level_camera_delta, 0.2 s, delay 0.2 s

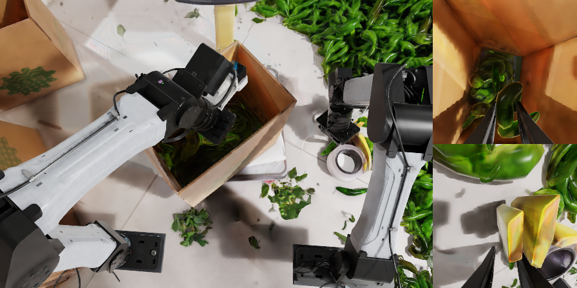R 321 876 277, 22 97 -14, 56 -24 -79, 35. L -13 606 227, 33 93 18, 76 -15 -64, 34. Camera 905, -4 96 29, 100 4 0

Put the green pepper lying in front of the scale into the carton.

R499509501501499502499 L520562507493493490497
